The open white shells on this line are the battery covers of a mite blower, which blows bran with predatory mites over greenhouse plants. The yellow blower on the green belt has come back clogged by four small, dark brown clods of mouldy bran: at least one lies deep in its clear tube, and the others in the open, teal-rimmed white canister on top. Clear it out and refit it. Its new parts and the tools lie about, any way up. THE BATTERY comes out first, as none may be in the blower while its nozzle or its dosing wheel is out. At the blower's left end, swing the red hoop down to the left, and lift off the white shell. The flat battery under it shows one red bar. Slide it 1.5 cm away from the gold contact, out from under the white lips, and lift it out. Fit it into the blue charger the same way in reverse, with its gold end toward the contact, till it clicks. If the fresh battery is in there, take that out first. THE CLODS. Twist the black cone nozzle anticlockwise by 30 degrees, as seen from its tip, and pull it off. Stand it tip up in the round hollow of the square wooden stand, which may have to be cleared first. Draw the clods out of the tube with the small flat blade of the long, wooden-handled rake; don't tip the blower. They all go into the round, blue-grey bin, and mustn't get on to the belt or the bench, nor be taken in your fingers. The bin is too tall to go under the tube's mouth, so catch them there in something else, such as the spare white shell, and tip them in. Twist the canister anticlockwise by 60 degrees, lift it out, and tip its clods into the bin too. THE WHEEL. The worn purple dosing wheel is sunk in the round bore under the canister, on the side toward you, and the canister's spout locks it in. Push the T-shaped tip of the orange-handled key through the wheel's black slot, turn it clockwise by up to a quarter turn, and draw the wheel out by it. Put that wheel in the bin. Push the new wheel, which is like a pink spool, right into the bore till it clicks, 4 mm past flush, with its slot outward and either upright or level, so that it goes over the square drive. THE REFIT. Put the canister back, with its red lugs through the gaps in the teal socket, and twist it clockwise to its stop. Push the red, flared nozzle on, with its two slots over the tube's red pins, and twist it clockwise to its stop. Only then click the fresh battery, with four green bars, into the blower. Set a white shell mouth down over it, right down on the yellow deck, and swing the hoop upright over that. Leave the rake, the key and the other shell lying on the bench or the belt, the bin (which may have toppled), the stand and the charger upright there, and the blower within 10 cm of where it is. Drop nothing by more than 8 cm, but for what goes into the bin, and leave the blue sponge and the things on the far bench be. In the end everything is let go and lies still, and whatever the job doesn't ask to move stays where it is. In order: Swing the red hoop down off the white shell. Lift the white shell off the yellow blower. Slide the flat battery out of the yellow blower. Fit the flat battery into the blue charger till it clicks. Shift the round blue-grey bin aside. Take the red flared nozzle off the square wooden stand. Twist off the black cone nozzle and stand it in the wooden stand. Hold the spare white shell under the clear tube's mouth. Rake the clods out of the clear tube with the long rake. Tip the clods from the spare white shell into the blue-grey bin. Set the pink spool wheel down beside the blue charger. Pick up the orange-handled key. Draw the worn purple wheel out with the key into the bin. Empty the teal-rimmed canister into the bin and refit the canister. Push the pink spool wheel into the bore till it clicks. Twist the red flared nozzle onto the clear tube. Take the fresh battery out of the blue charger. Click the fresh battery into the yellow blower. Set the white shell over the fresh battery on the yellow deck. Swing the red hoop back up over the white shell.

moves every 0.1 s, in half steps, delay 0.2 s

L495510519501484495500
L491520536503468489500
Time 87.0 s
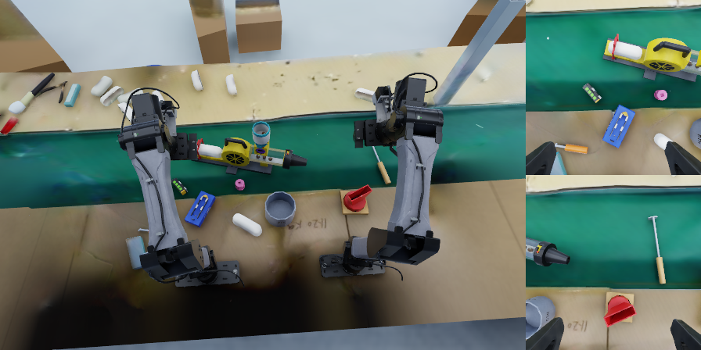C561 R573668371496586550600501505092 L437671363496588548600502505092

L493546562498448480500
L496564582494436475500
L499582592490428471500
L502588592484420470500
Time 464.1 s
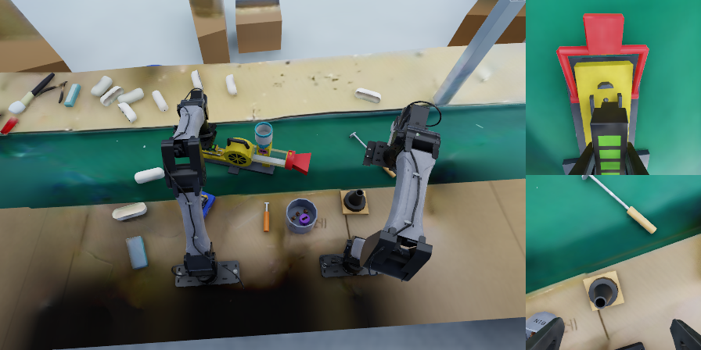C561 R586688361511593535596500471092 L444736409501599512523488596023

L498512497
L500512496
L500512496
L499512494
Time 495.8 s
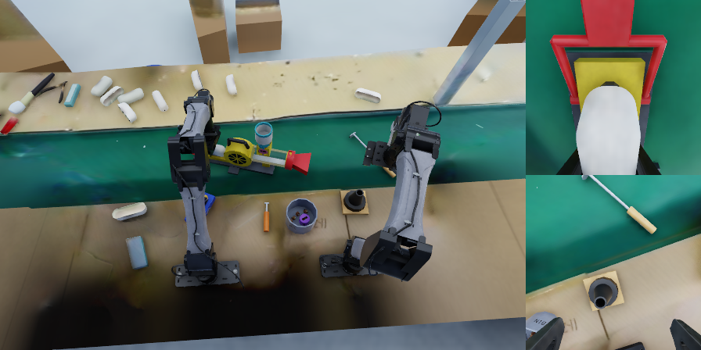C561 R586688361511593535596500471092 L446740409498600501523500597035

L495500499
hold
hold
hold
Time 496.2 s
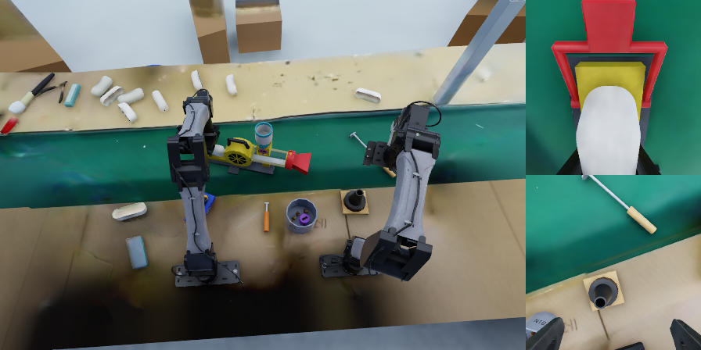C561 R586688361511593535596500471092 L445740409498600501523500597035

hold
L500502500
L500504500
L500508500
L498512501
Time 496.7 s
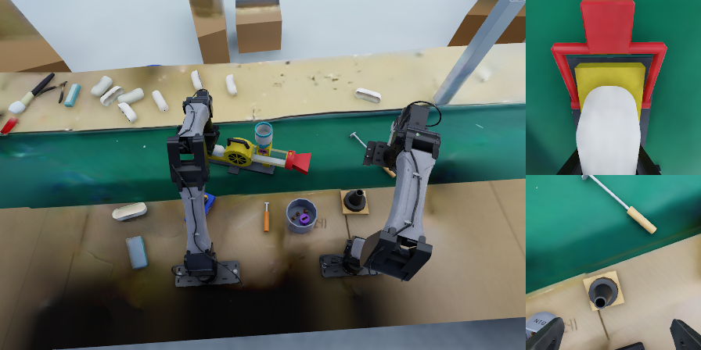C561 R586688361511593535596500471092 L445740409498600501523500597035

L499514503
L499516503
L499512503
L498510501
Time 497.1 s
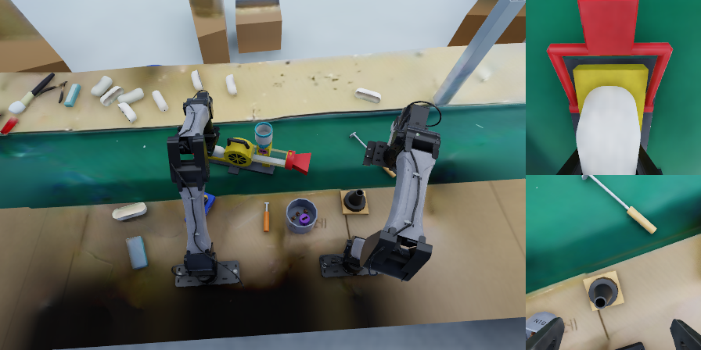C561 R586688361511593535596500471092 L445741409498600501524499597035

L500500500
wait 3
L500500500500500500516
L500500500500500500516
L500500500500500500515
hold
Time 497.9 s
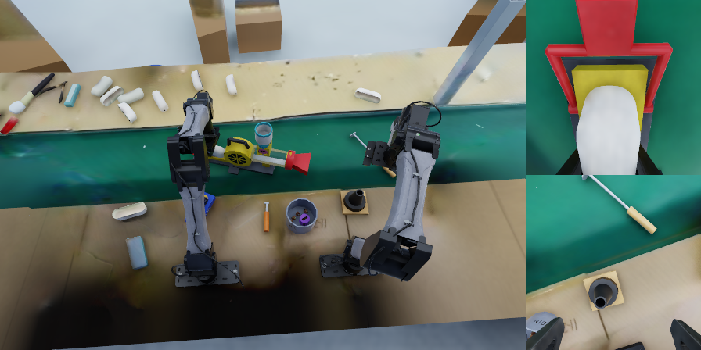C561 R586688361511593535596500471092 L445742409498600501524499597036

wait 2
L500486493497500499500
L500470484493500500500
L501454483493500500500
L501438483493500500500
L505430490496502498500
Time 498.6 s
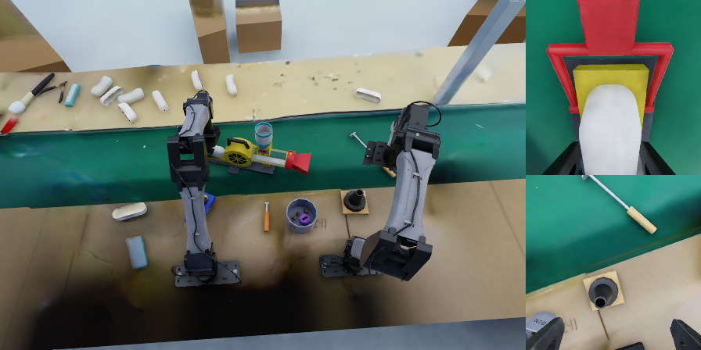C561 R586688361511593535596500471092 L445741408498600501524500597050

L509428495499504494500
L499432510510512482500
L490436522521518469500
L450458533533518457492
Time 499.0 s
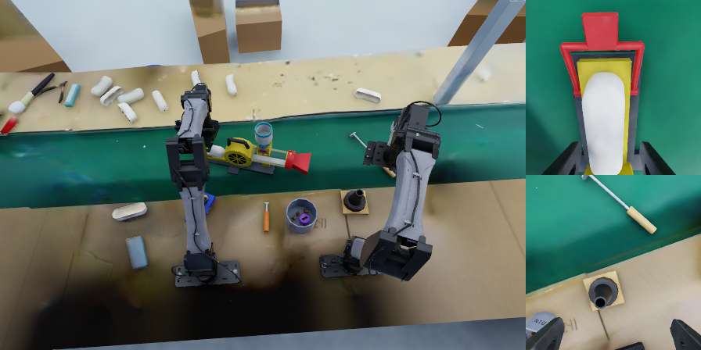C561 R586688361511593535596500471092 L445733410498600503525497597050

L418464549545518450492
L404482553551516453468
L410502547549514457472
L442524532533510466478
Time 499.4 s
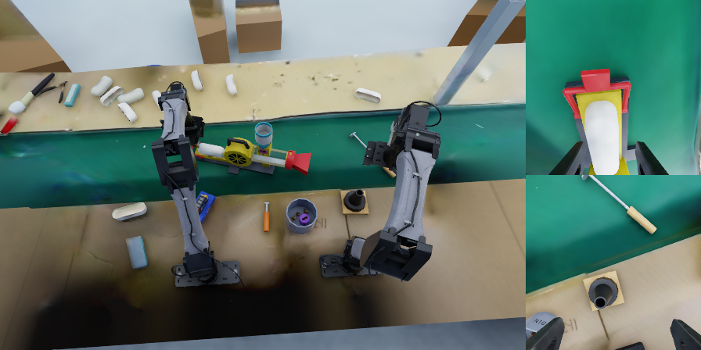C561 R586688361511593535596500471092 L432731413515598513525483595036

L468538521518508473491
L498528515512508481500
L516508516511508487500
L523488519513508490500
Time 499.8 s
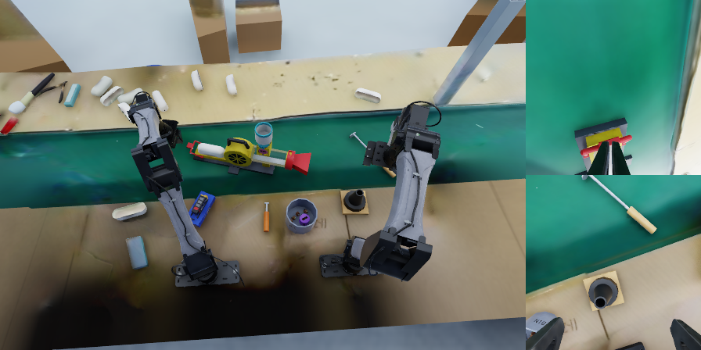C561 R586688361511593535596500471092 L417736415528593525521469593003

L520484518511506491500
L521484515509506492500
L518484515509504492500
L515486514509504495500
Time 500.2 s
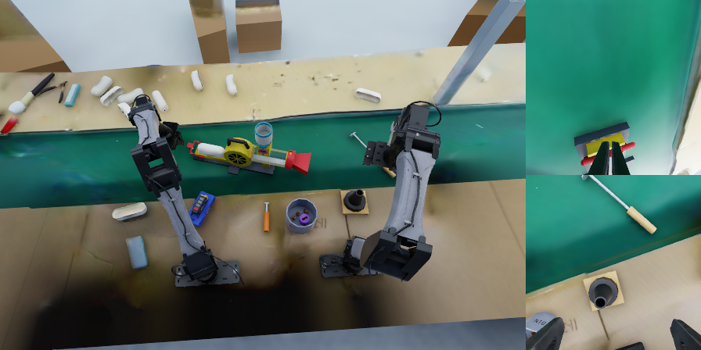C561 R586688361511593535596500471092 L417737415530592525521468592003

L511488510505502497500
L506490506
L502492503
L502492503
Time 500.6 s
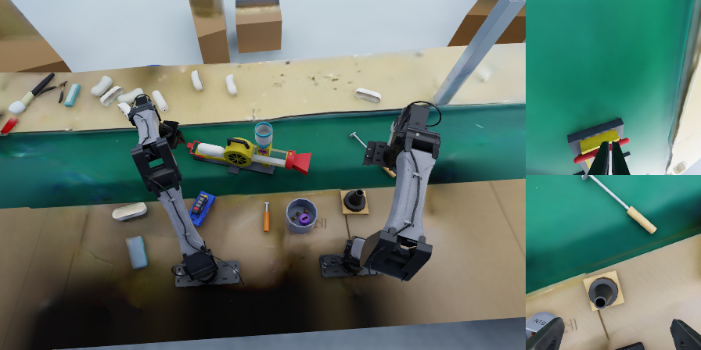C561 R586688361511593535596500471092 L418737416533590527521465591003

L501494502
L501494502
L501494502
L501494502
L501494502
L499494503
L499494503
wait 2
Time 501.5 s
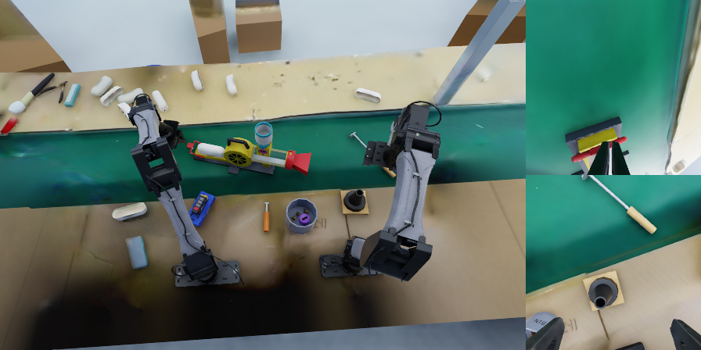C561 R586688361511593535596500471092 L419736417533590528521464591003

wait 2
L496510505504500502500
L495520510507500503500
L492534507
L495546503
L498550497500498500500
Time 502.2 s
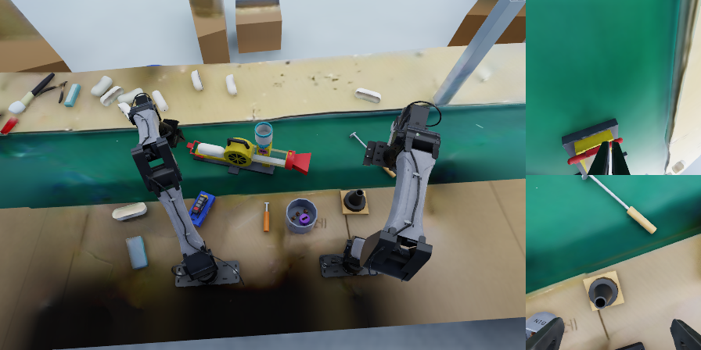C561 R586688361511593535596500471092 L418736418533590530522462590003

L501552490496498498500
L501542490
L499530494
L506524494
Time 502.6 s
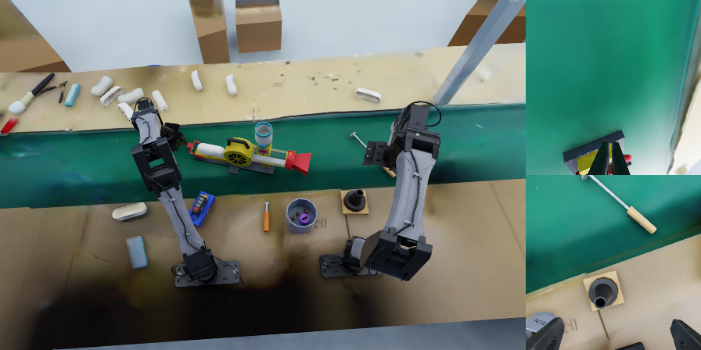C561 R586688361511593535596500471092 L418741418533590530522462590003

L514524492497496499500
L523518488496496500500
L527506486496496500500
L525476492500494504500
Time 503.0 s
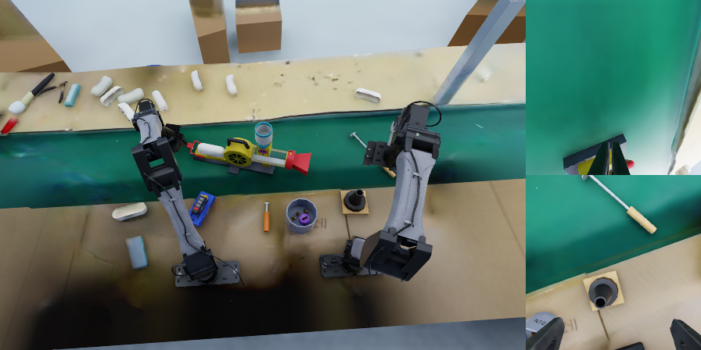C561 R586688361511593535596500471092 L419743417533590530522462590003

L532460490501492506500
L536450490503490512500
L539448491503488517500
L539456491504486519500
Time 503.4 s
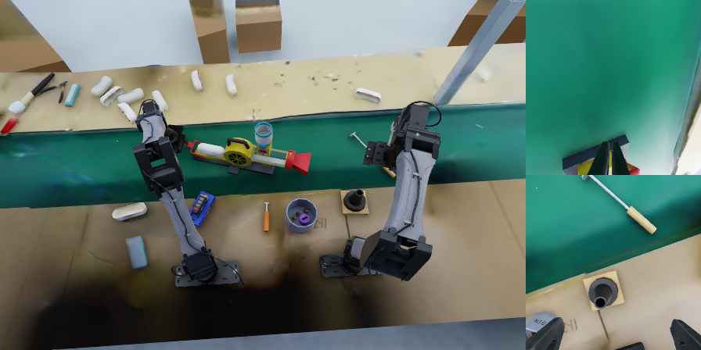C561 R586688361511593535596500471092 L421742417528591531521462590003

L537464492503484521500
L534470491506484522500
L532472490507482524500
L536480486506488517500
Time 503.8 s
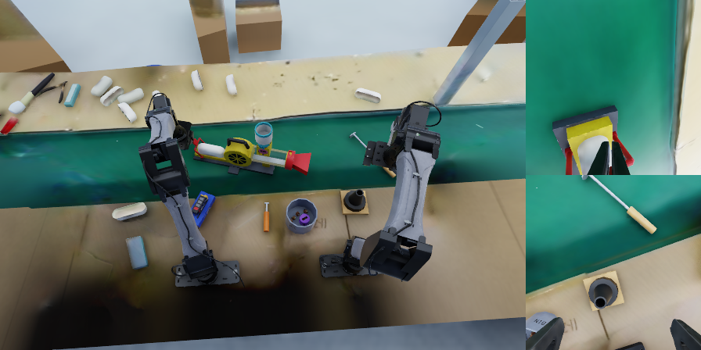C561 R586688361511593535596500471092 L427735416520592533522463590003

L540484481504492514500
L522490487503492510500
L519494489
L517498490
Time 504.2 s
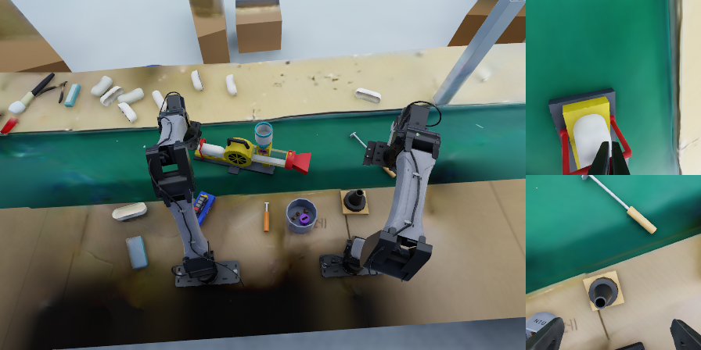C561 R586688361511593535596500471092 L434732414508593536522463590003

L517502490
L517502490
L517502490
L517502490
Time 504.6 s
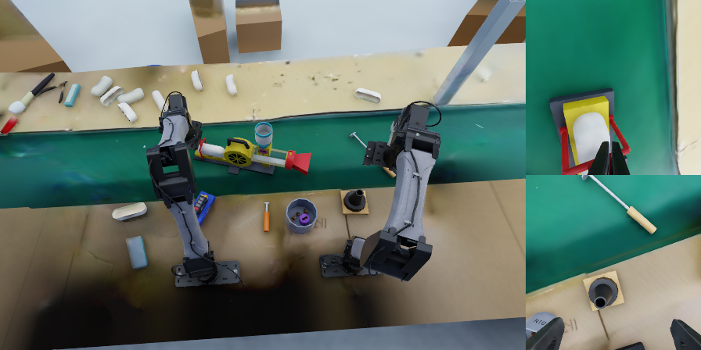C561 R586688361511593535596500471092 L434731414506593537521463590003

L517502490
L515502491497504495500
L516502492497504495500
L515504493497504495500
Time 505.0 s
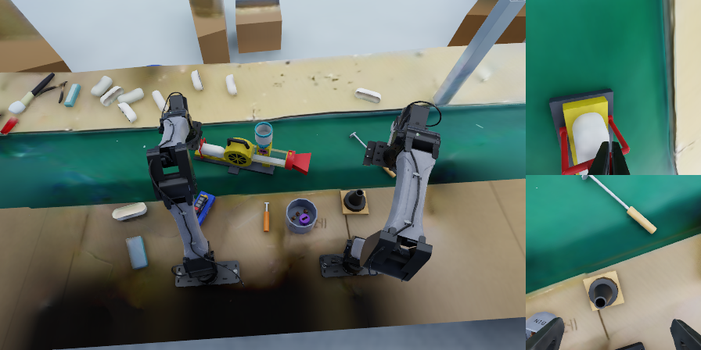C561 R586688361511593535596500471092 L434731414504592538520461590003

L515504493497504495500
L511494487492504495500
L506484483490506495500
L498468480491510496500
L490456480491514501500
L479440461494528513508
L467428441496540524508
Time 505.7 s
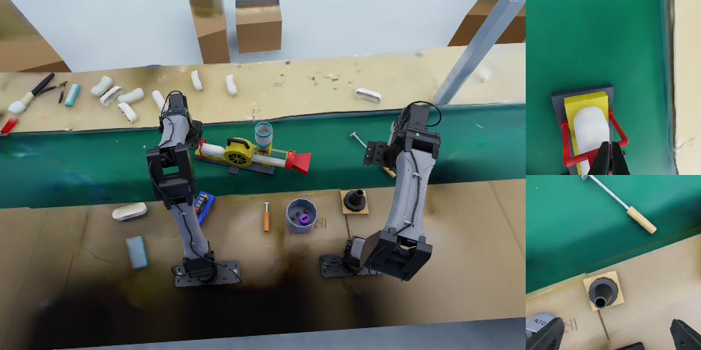C561 R586688361511593535596500471092 L435729413506593537521463590003

L458414406495550531514
L446412383493556539510
L443424362491558543515
L435436353487556545510
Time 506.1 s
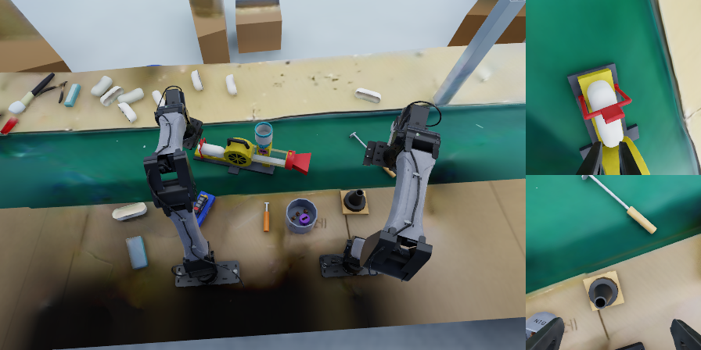C561 R586688361511593535596500471092 L437718405509593535542465584017

L432444347487554548515
L433444349488554549511
L434442351491552552515
L436440354491552552510
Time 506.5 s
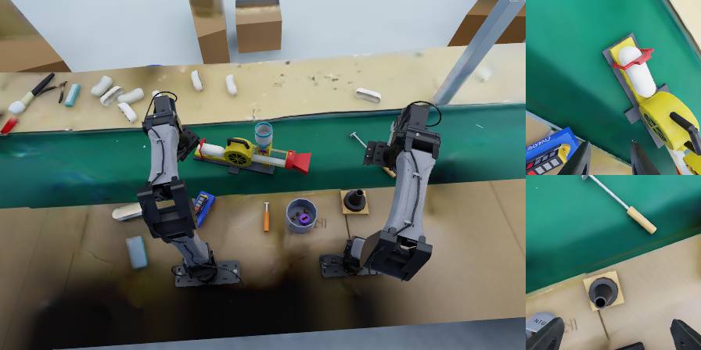C561 R586688361511593535596500471092 L436705383505594532569473567037

L438446369492544549512
L442452383493536546508
L445468412494522536508
L447476436495510531500
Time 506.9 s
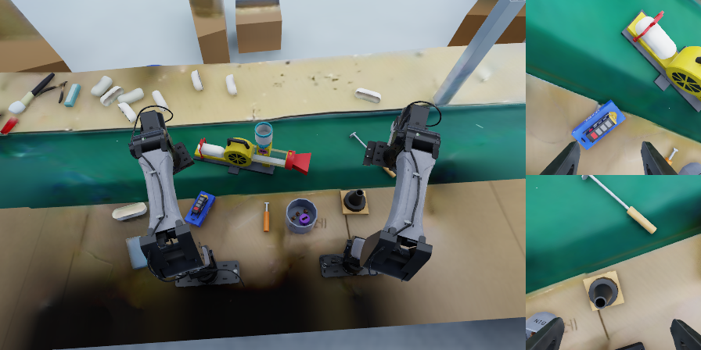C561 R586688361511593535596500471092 L433694362497594535588486546054

L450488463496502524500
L454498478492496519500
L455502487493494516500
L455502492493492516500
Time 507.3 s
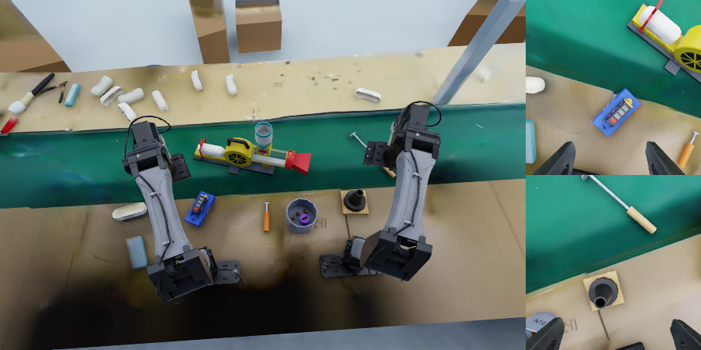C561 R586688361511593535596500471092 L432689353493592537593492537060

L454500493495492515500
L454500493495490515500
L462500495497492514500
L474500499496496509500
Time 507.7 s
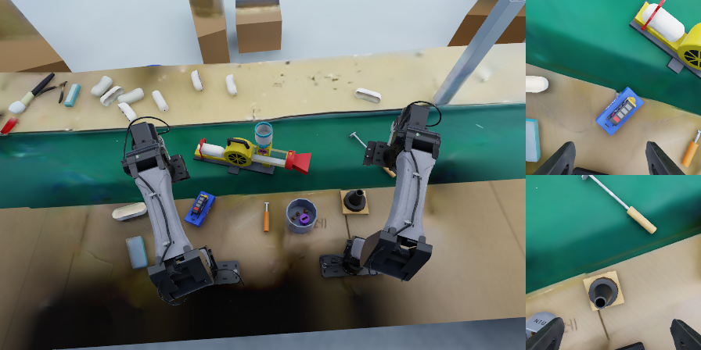C561 R586688361511593535596500471092 L430690352491593536593495537060

L483500503497498507500
L490498506
L494494506
L499492505
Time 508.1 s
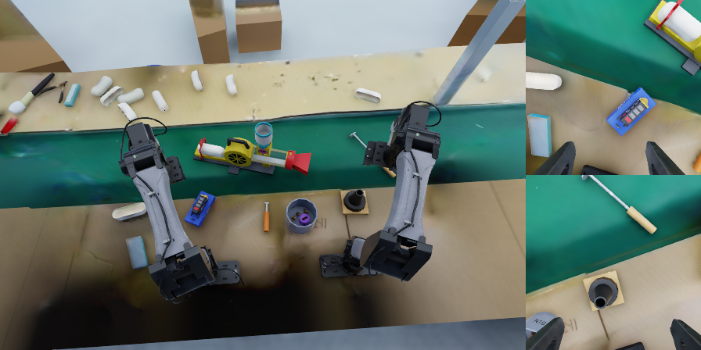C561 R586688361511593535596500471092 L427691351486593533592500539060

L500490507
L500490507
L500492504
L502498503
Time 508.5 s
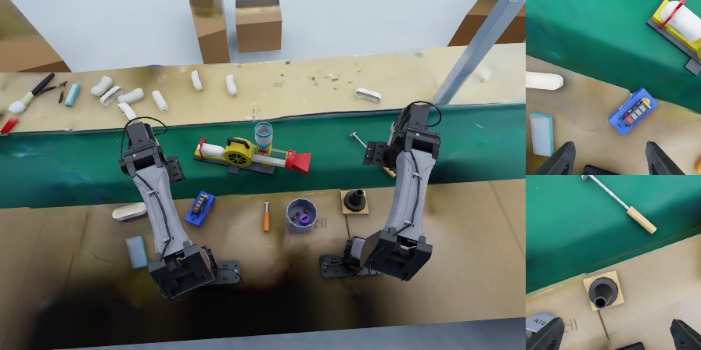C561 R586688361511593535596500471092 L426690351485593533592501539060

hold
hold
hold
hold
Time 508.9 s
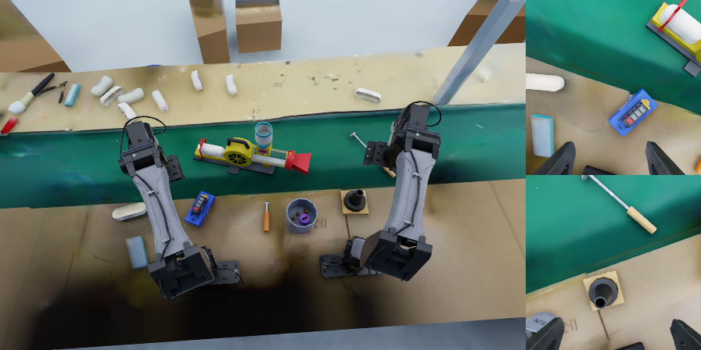C561 R586688361511593535596500471092 L426690351485593534592501539060

hold
hold
hold
hold
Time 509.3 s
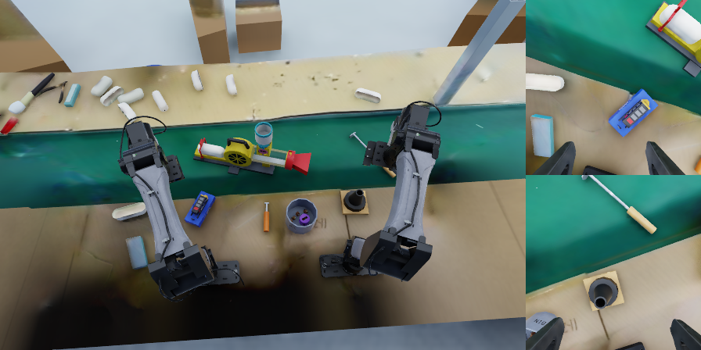C561 R586688361511593535596500471092 L426690351485593534592501539060

hold
hold
hold
hold
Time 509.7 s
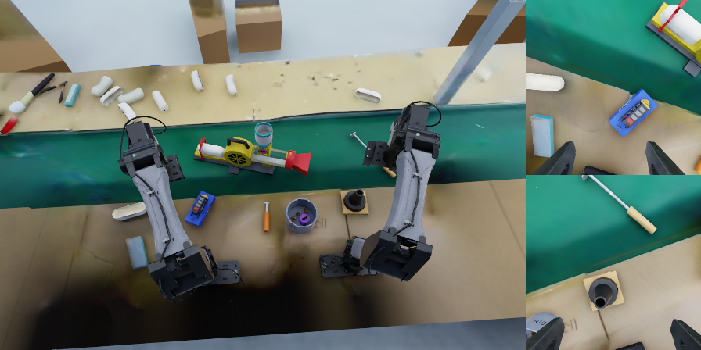C561 R586688361511593535596500471092 L426690352485593534592501539060

done
